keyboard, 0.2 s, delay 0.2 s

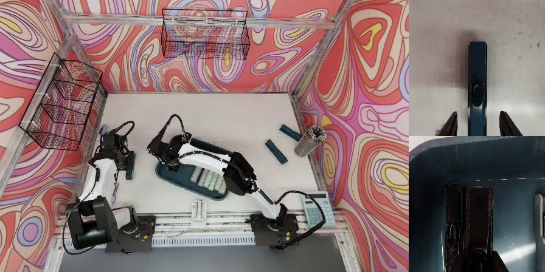R -84 909 437, 8 89 45, 92 11 -38, 25. L -326 906 402, -2 93 36, 100 0 5, 44. Camera 980, 2 85 52, 100 -3 0

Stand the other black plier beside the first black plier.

R> d2 f15 x17
